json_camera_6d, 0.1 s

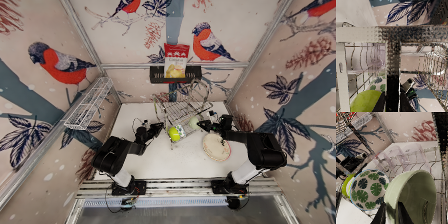R 233 87 778, -90 -18 41, 44 -23 87, 15. L -44 96 769, 69 -49 53, 7 -68 -73, 19. Camera 797, -1 -64 -77
{"right": {"position": [0.233, 0.087, 0.778], "rotation": [0.061, -0.957, -0.282, 0.441, -0.228, 0.868], "gripper": 0.015}, "left": {"position": [-0.044, 0.096, 0.769], "rotation": [-0.718, -0.539, 0.440, 0.067, -0.684, -0.727], "gripper": 0.019}}

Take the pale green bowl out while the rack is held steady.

{"right": {"position": [0.213, 0.090, 0.773], "rotation": [0.103, -0.961, -0.257, 0.419, -0.193, 0.887], "gripper": 0.005}, "left": {"position": [-0.046, 0.096, 0.770], "rotation": [-0.722, -0.535, 0.439, 0.068, -0.687, -0.724], "gripper": 0.005}}
